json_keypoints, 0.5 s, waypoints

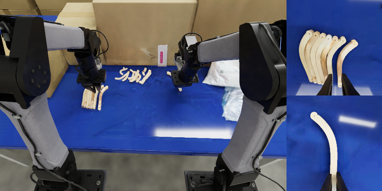R 394 -151 24, 31 6 -95, 19 -98 0, 8. L 343 206 46, 0 0 -100, 5 -100 0, 18. Camera -75 3 562, 60 1 -80, 1 -100 -1
{"right": {"points": [356.5, -157.6, 137.8, 391.0, -136.6, 23.9, 396.4, -164.5, 24.0]}, "left": {"points": [342.8, 205.8, 165.8, 343.7, 187.5, 45.7, 341.7, 225.1, 45.8]}}

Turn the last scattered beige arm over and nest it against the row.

{"right": {"points": [342.0, -161.0, 169.8, 381.3, -109.0, 68.6, 383.4, -127.7, 61.8]}, "left": {"points": [317.1, 226.9, 190.3, 342.9, 175.2, 83.4, 333.8, 209.5, 71.2]}}
